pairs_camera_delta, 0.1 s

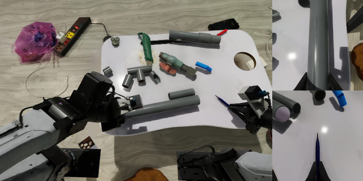R 335 59 542, -49 -23 84, 73 -64 24, 7. L -33 79 528, 58 16 80, 20 92 -33, 35. Camera 556, -2 -34 -94

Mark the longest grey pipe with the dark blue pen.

R: position x=-17 y=-14 z=-43 rotation rx=-3.7 ry=+5.1 rz=+0.7 grip=-7 | L: position x=-1 y=-2 z=+6 rotation rx=+0.0 ry=+0.0 rz=+0.3 grip=-35
